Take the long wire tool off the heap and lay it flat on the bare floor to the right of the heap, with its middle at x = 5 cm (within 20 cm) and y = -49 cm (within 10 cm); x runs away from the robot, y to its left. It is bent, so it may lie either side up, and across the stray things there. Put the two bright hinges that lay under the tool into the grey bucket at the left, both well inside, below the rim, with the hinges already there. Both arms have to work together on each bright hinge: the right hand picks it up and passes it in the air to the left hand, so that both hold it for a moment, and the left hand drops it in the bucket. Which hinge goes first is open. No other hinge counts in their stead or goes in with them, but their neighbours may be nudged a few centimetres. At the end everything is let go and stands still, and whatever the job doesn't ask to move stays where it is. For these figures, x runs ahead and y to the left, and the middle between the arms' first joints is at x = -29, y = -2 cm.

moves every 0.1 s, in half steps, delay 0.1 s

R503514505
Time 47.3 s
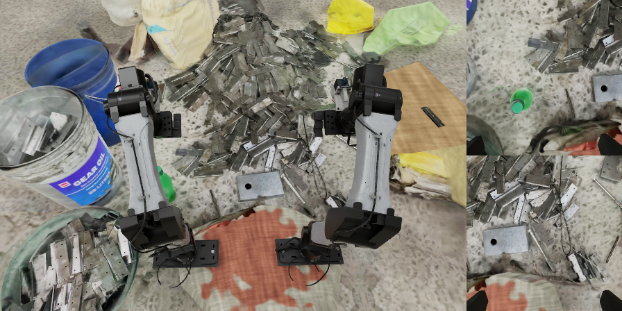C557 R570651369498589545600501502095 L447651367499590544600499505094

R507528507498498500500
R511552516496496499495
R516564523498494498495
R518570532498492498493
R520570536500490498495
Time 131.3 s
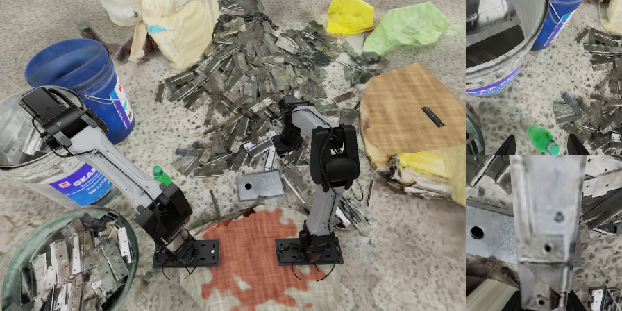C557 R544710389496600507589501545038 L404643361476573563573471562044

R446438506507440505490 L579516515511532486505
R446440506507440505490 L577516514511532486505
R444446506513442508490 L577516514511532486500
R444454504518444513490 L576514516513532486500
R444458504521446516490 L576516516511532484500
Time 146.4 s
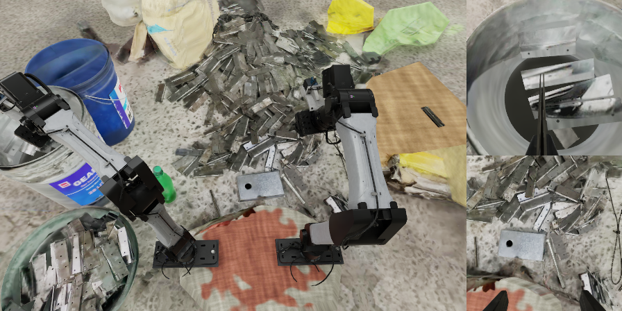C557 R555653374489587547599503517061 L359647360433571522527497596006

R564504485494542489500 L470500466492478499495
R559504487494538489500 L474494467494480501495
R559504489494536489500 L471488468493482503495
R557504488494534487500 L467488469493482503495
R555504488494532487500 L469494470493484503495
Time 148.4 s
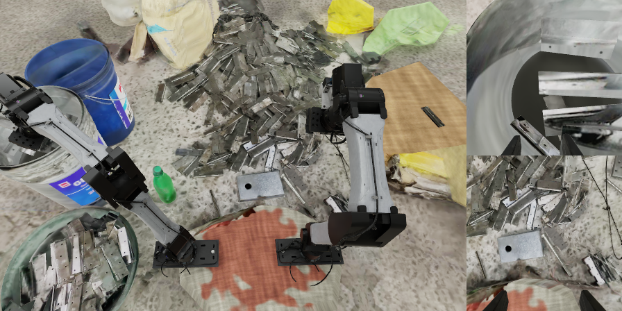C557 R561651372495588546600507497061 L352652358436576511513496599035

R542510494495518485500 L489496473489496504500
R542510494495518485500 L490496478491496502500
R542510494495518485500 L493498484493498503500
R542510494495518485500 L497498493
R540508495497516485500
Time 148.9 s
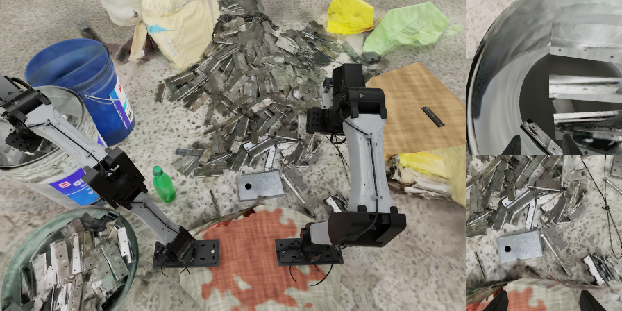C557 R562651372497589546600506494061 L351652355435576507510499599035

R531508496496512487500
R523508496496508489500
R517508497498506491500
R515508497497504493500
R515506497497504493500
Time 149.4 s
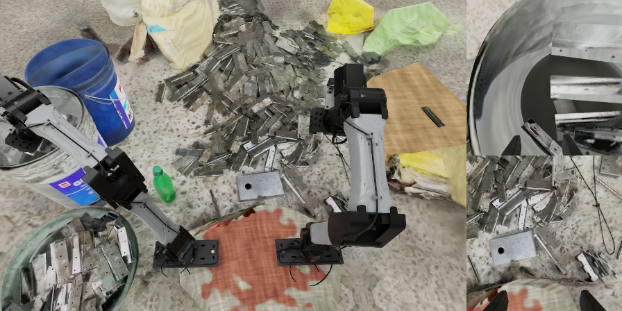C557 R564652371501589546600503491061 L351652355435576507510500599035

R513506498497504493500
R513506498497504493500
R513506498497504493500
R513506498497504493500
R513506498497504493500
R513506498497504493500
R511506498497502493500
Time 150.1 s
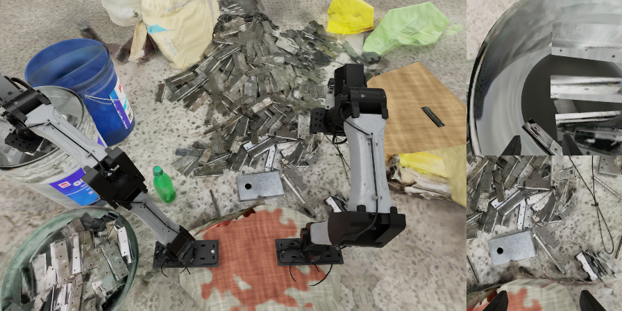C557 R565652371503589546599502490061 L351652355435576507511500599035

R508506499
R504506499
R502506500
R502506500
R500506500
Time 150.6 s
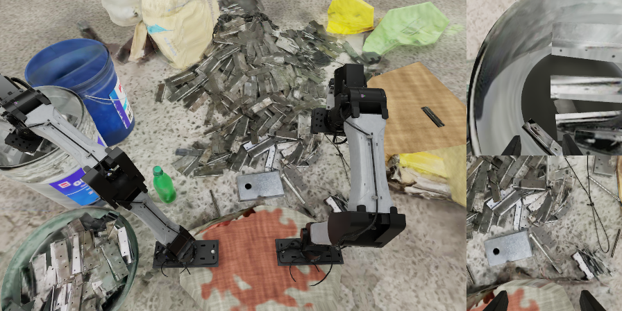C557 R566652371505589545599500489061 L351652355435576507511500599035

R500506500 L508488499500504500507
R500506500 L516478501500506502507
R500506500 L534456502501512504517
R500506500 L550434503503516507513
R500506500 L563414500504520509520
R500504500 L573400503506522509513
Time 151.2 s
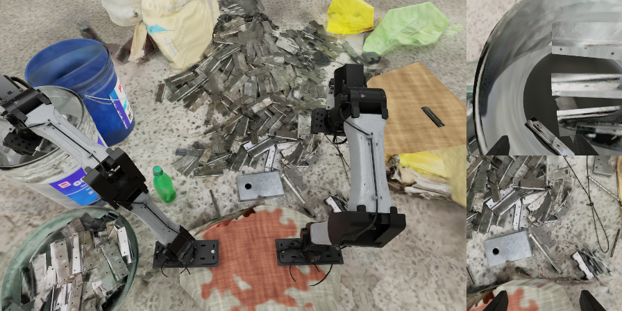C557 R566652371505589545599500489061 L355646354434574509515502599063

L576398508506524509520
L576406508505526507514
L560440505502520502507
L544468502500514498500
L532488502501510496500
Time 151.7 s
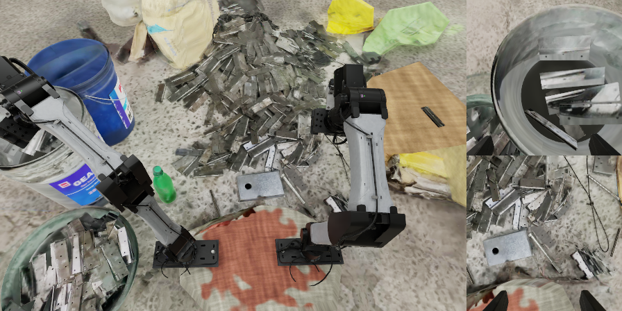C557 R566652371505589545599500489061 L362634355431571516524501597079

L526492505500508498500
L521488506502508498500
L521488506502506498500
L521488506504506499500
L519486506504506501500
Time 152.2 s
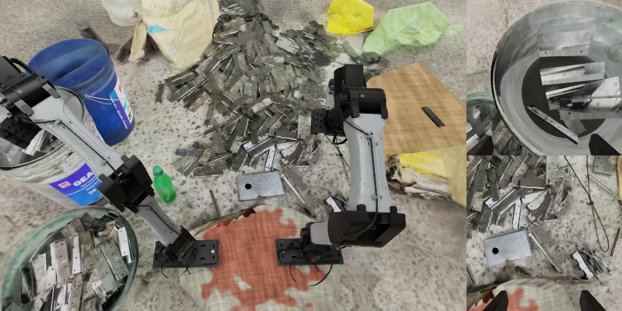C557 R566652371505589545599500489061 L363634354432572516525502597079

L519484506504506501500
L519486506504506501500
L519486506504506501500
L519486506504506501500
L519486506504506501500
L519484506504506501500
L517486505504506501500
L511490504
L507496503
L506498503
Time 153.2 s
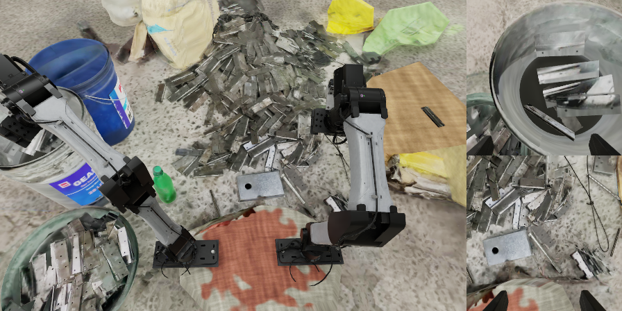C557 R566652371505589545599500489061 L364633355432571519527500596079

L506498503
L506498503
L506498503
L506498501
L504498501
L502496500
L502496498
L502496498
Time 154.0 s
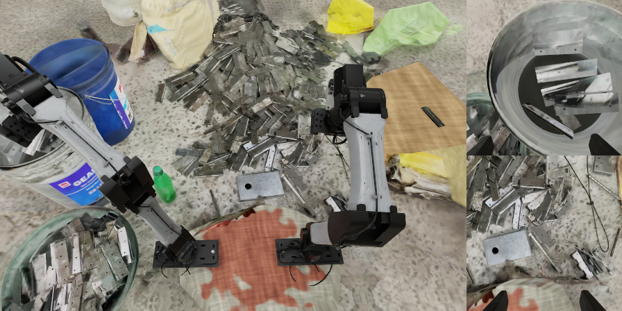C557 R566652371505589545599500489061 L365633355433571519528500596079

L502496500
L502496500
L502496498
L500496498
L500496498
